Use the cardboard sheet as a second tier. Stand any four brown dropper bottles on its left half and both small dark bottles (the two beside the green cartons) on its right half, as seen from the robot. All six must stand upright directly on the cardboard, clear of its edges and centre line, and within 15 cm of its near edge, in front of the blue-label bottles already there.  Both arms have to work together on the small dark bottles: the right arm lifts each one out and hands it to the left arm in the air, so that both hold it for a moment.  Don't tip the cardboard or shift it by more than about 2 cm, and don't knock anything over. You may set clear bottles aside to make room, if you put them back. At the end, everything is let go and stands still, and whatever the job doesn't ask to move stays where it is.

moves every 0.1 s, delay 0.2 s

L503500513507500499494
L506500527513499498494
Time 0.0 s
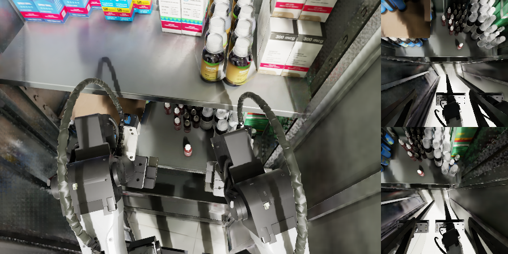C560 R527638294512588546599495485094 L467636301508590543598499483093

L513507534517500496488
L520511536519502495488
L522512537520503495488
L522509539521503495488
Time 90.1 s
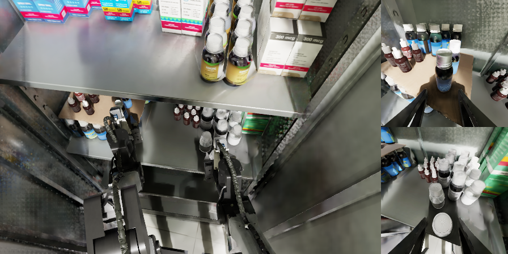C560 R522687331491547588599497511055 L445673354478526594597500523055

L504475486503500501500
R500498501 L502485493
R500498501 L500492496
R500499500502500500494 L500494498
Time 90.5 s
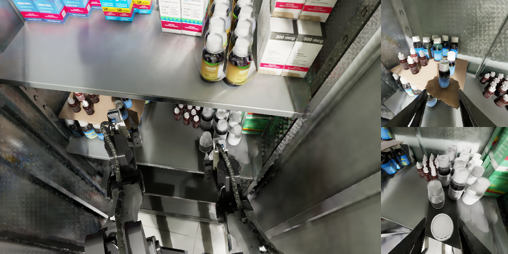C560 R522688332491546588599498511055 L447666349477523595597500523055

R500500500501500500494 L500492499
R500500500500500500488 L500490500
R500500500500500500488 L500489500503500501500
R500500500500500500488 L500489500503500501500
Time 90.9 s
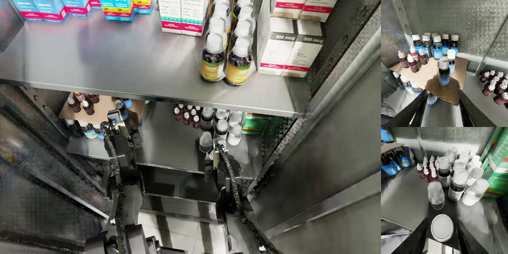C560 R522688332491545589599498511048 L447667348478525594597500523055

R500501500500500500488 L500491500503500501500
R500501500500500500488 L500494501
R500501499500500500488 L500496501
R500501499500500500494 L500497501
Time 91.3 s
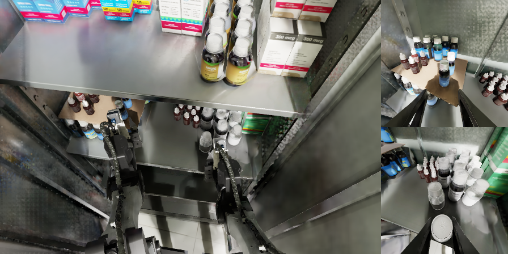C560 R522688332491544589599498511035 L447665348477523595597500523055

R500501499499500500494 L499497501
R500501499499500500494 L500497501
R500501499499500500504 L500497501
L500497501
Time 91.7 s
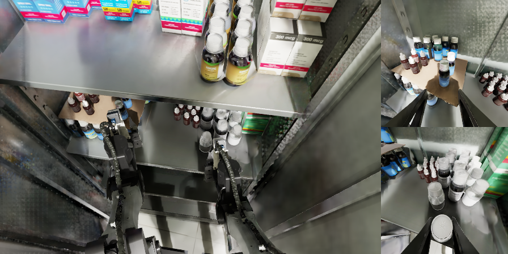C560 R522688332491544589599498511035 L447665348477523595597500523055

L499497501
L500498501
hold
hold
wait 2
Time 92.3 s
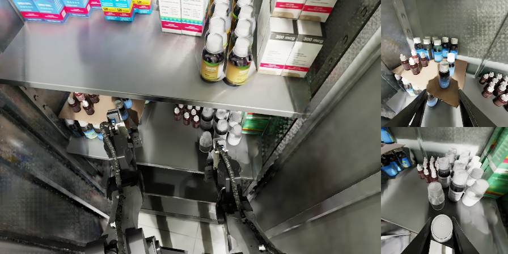C560 R522688332491544589599498511035 L447664348477522595597500523055

hold
R501498496496500500500
R502496493493500499500
R510483498497503500500
R517470506502506500500
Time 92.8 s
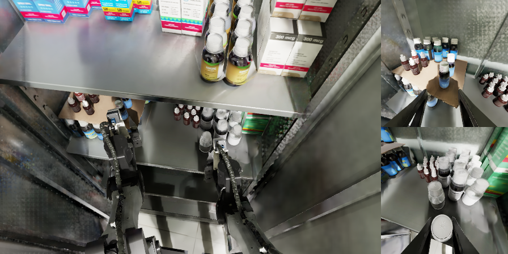C560 R522688330491547588599498511035 L447664348477522595597500523055

R530466520507510501500
R541464532510514501500
R541471540511513500500
R535480543510510499500
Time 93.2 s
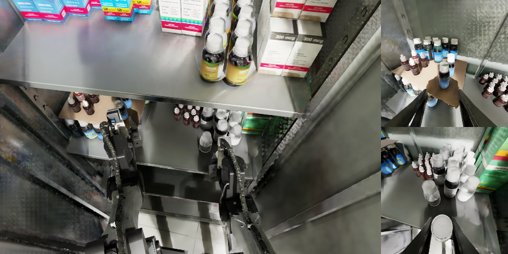C560 R527685331496550586600498505035 L447664348477522595597500523055

R523486535511506498500
R514488527512503498500
R507486520512502498500
R506490516511501498500
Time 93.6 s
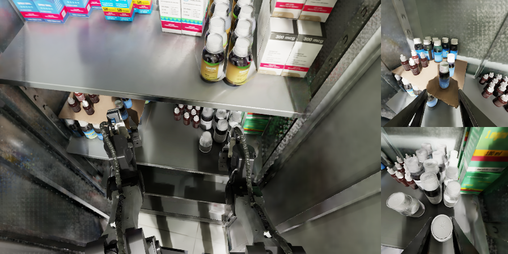C560 R537687338505552585600498495035 L447664348477522595597500523055

R505493512509501498500
R505497508507501499500
R505496506506501499500
R505496505505501499500
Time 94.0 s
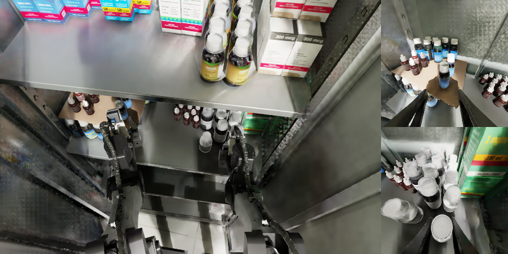C560 R537688341505549587600498495035 L447664348477522595597500523055

R505496505504501499500
R505496504504501499500
R505496504504501499500
R504496504503501499500
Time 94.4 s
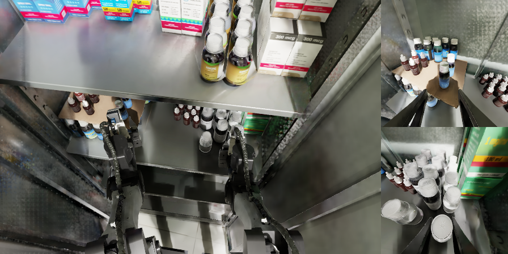C560 R537688341506547588600498495035 L447664348477522595597500523055

R503496503503501499528
R502496502502500499528
R501497501501500499517
hold
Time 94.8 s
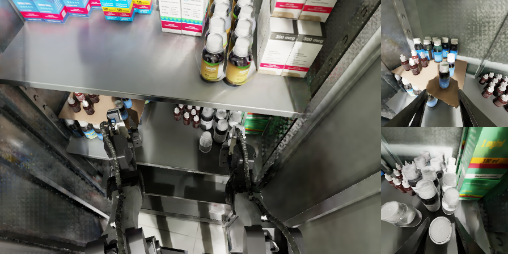C560 R538687342506545589600499494053 L447664348477522595597500523055

hold
hold
hold
hold
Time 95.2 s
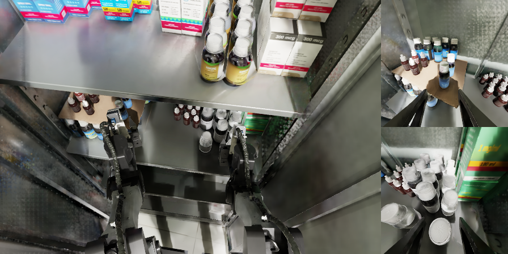C560 R538686343507544589600498494061 L447664348477522595597500523055

hold
hold
R499498495497500500500
R499495491496500500500
R497477494499500500496
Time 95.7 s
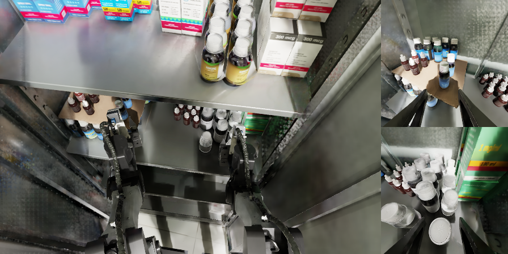C560 R538687342506546589600498494061 L447664348477522595597500523055

R496459500503500500500
R493443507508499500500
R489436510510498500500
R481451508507495500500
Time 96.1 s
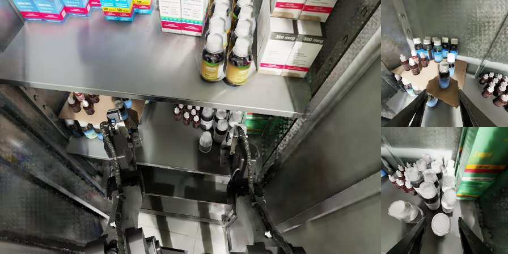C560 R538678341506544589600498494058 L447664348477522595597500523055

R475467506504493500500
R462489506500489500500
R452501507498486500500
R454514510498487500500
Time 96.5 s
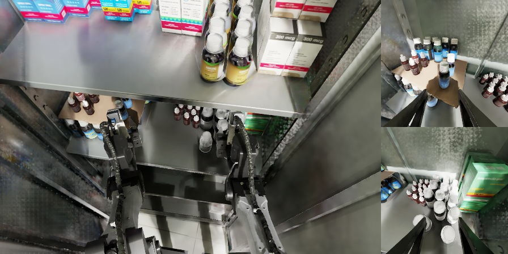C560 R532666343501538592600498500058 L447664348477522595597500523055

R461524512497489500500
R477524510497494500500
R486521507498497500500
R493509504
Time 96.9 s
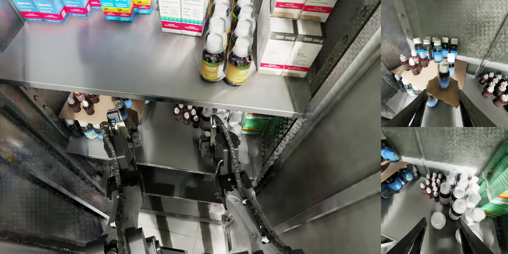C560 R518675345489545588599497514058 L447664348477522595597500523055

R495503503
R496499502
R496499502
R496500501
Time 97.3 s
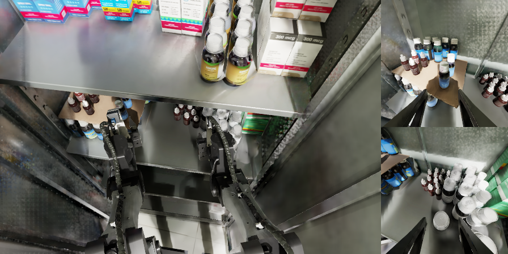C560 R517678346488546588599497515058 L447664348477522595597500523055

R496500501
R497501501
hold
hold
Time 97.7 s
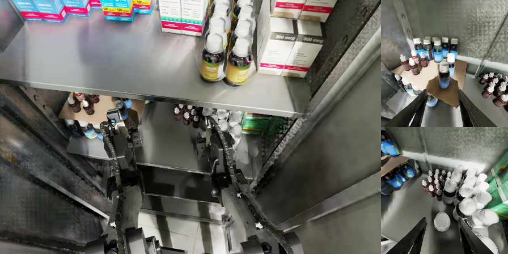C560 R516677346487545588599497515058 L447664348477522595597500523055

hold
hold
hold
R499504503503500501500
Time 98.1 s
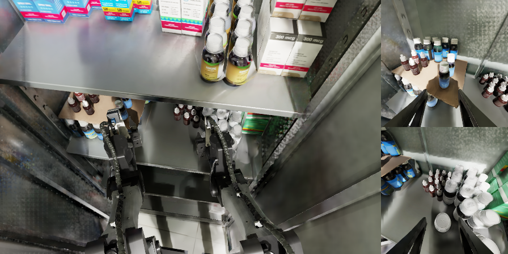C560 R516678346487545588599497516058 L447664348477522595597500523055

R498508506505500501500
R498517506503500501500
R499521507501500501500
R499516506
R500512504501500501500
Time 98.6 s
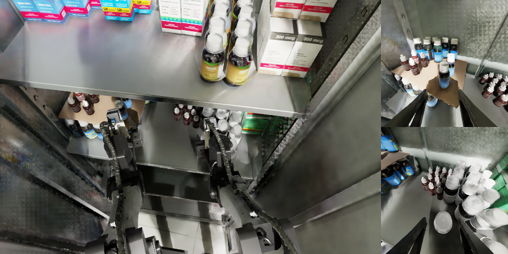C560 R515684346487545588599497516058 L447664348477522595597500523055

R500504503
R500498503
R501496503
R501497502
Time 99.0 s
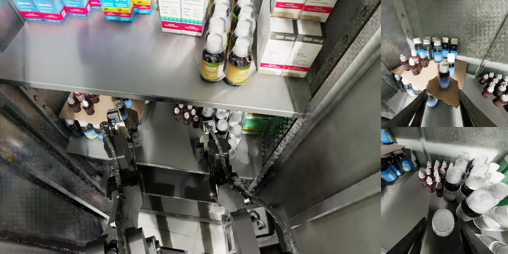C560 R515688347487545588599497516058 L447664348477522595597500523055

R501498501500501500494
R501499501500501500494
R501499501500501500488
R500499501500500500488
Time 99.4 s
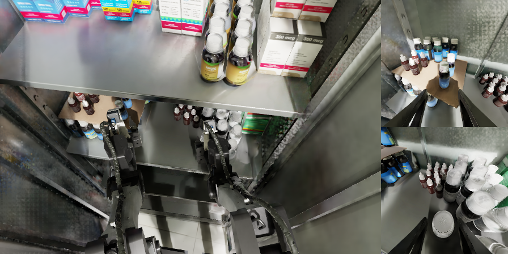C560 R515688347487544589599497516054 L447664348477522595597500523055

R500499501500500500488
R500499501500500500488
R500499501500500500488
R500499501500500500488
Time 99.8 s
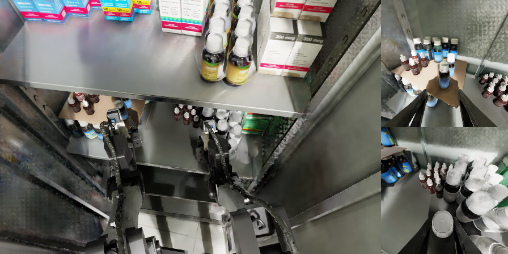C560 R515688347487544589599498516036 L447664348477522595597500523055

R500499501500500500494
R500499501500500500494
R500499501500500500494
R500499501500500500504
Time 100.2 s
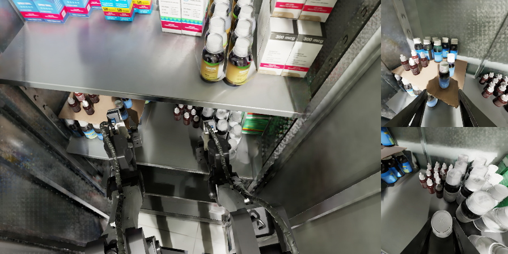C560 R515688347487544589599498516036 L447664348477522595597500523055

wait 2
R503497497496502500500
R505495493493504500500
R508479490494507500500
R510464488497510501500
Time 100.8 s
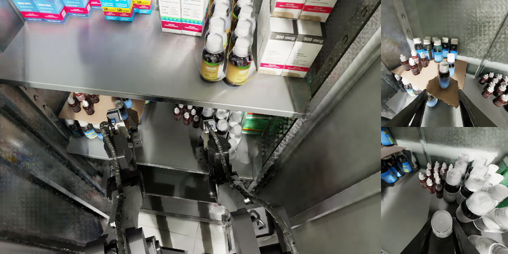C560 R515688348487546588599498515036 L447664348477522595597500523055

R512450488500513502500
R514443489503515502500
R522441487504520502500
R529441484504524501500
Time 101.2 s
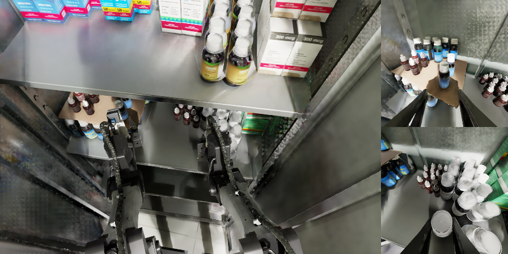C560 R518676345495549587600500505036 L447664348477522595597500523055

R540442485506528498500
R550442487509531496500
R558453490510532491500
R563463492510532488500
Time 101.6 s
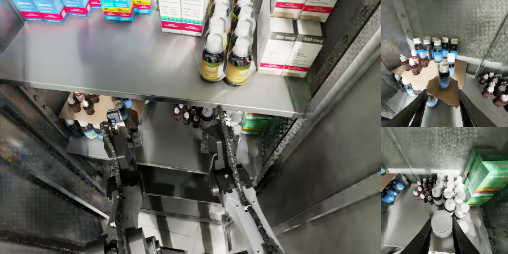C560 R526658342515545588599500483036 L447664348477522595597500523055

R562479496508529486500
R559489499507526485500
R544509504505517489500
R532529505502508493500
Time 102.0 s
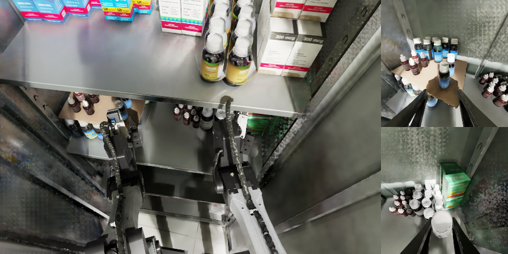C560 R541653341540538583591492460036 L447664348477522595597500523055

R520543500500500500500
R512545498501495505500
R504536498504492509500
R499529498505491510500
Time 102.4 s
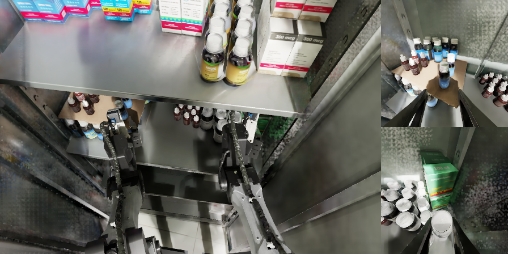C560 R551666341550540577586486452036 L447664348477522595597500523055

R498521499506492509500
R499516499507494508500
R500514500507497505500
R500514500506498503500
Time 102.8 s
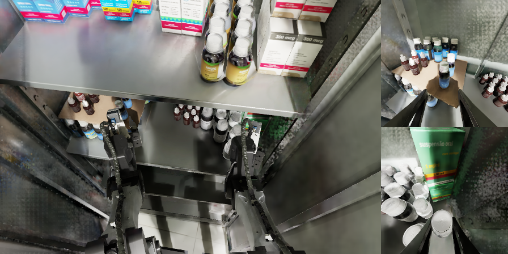C560 R552680338540546579591494458036 L447664348477522595597500523055

R500511501505499502500
R502507501505500501500
R503503501505501500500
R503503500504501500500
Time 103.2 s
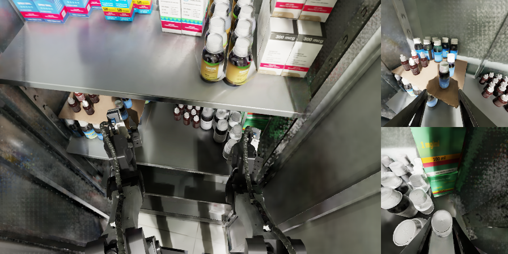C560 R552686338537548580592496460036 L447664348477522595597500523055

R503501500504501500500
R503498500504501500500
R503497499504501500500
R503497499504501500500
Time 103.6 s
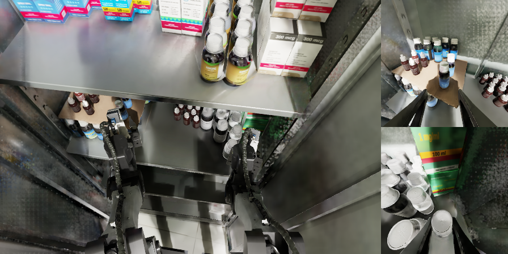C560 R552688338537548580592497460036 L447664348477522595597500523055

R503497498503501500500
R503497499503501500500
R502497499503501500514
R501497500503500500510
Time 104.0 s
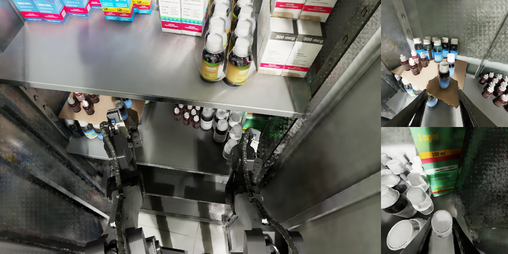C560 R552688338537547580591497460036 L447664348477522595597500523055

R500497500502500500506
R500501498
R500503497
R500503497
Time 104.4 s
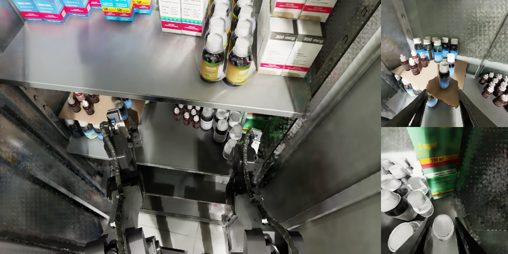C560 R553686338537544582591499459046 L447664348477522595597500523055

R500502498
R499501499
R499502499
R499502499
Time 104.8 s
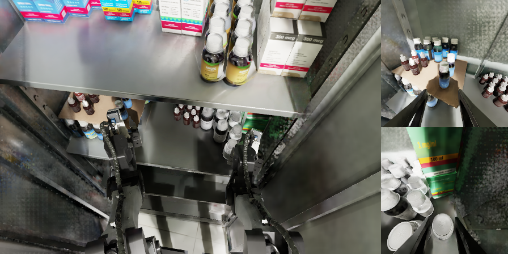C560 R553687338537544582591499459046 L447664348477522595597500523055

R499502499
hold
hold
hold
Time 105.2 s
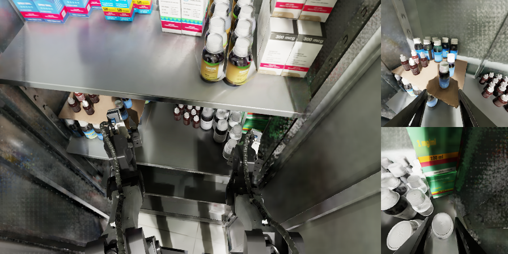C560 R553687338537545581591498459046 L447664348477522595597500523055

hold
hold
R499497497499500499500
R498495495497500499500
R498492493497500498500
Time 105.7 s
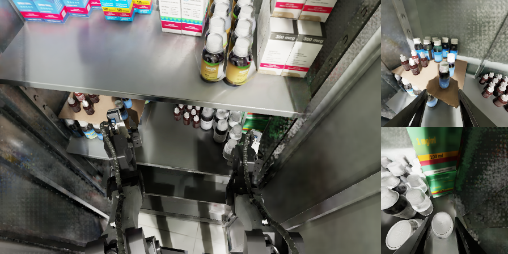C560 R553687337537545581591498459046 L447664348477522595597500523055

R498490493497500497500
R497490493497501495500
R497489492497501493500
R498489489496501491500
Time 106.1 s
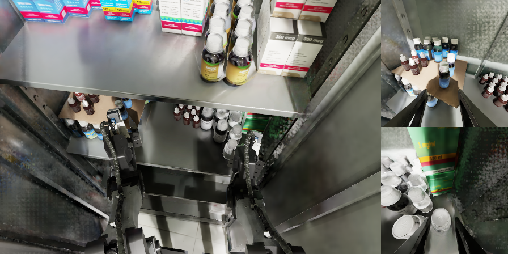C560 R552685334538546580591497459046 L447664348477522595597500523055

R499489486495501490500
R497490482495501489500
R496492479494500489500
R489495479497499495500
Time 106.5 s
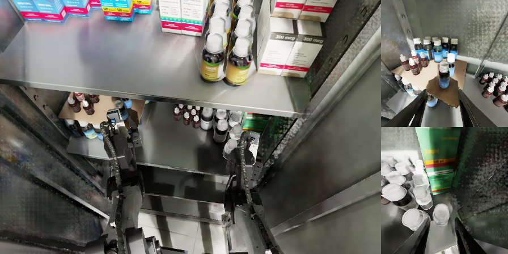C560 R550681332540545580591492459046 L447664348477522595597500523055

R484498479499498500500
R483503485500497505500
R486506490501498509500
R492509495500500508500
